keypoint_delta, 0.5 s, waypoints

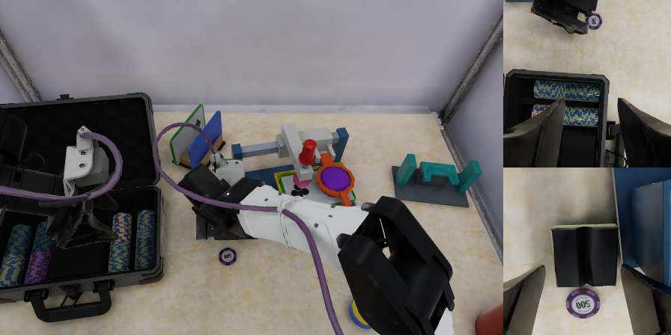R -40 690 357, -3 85 53, 100 1 4, 73. L -216 501 276, 78 60 18, 23 -1 -97, 52. Camera 719, 1 79 61, 100 -2 0

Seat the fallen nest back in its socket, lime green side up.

R502501502548503498445502495 L500501499499500504500501495
